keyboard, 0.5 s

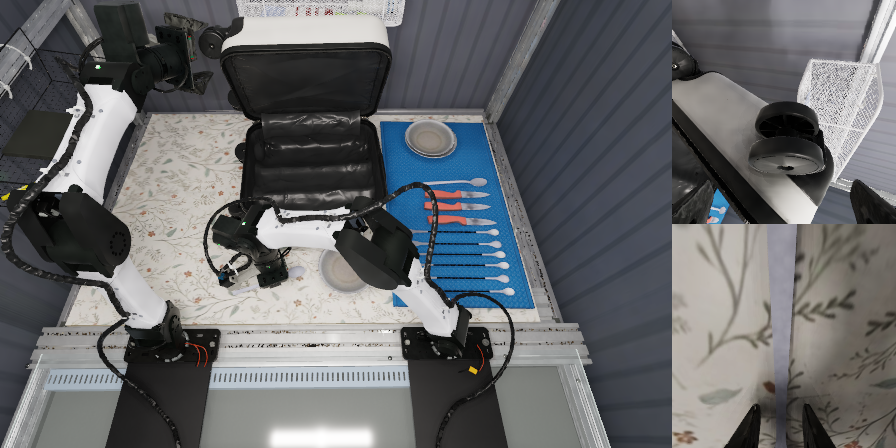R -144 813 334, 0 100 0, -36 0 93, 29. L -267 445 687, 40 33 85, 10 -94 32, 93. Camera 827, 1 86 52, 100 -1 0

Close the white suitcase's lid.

R> a1 r14 s1 x29
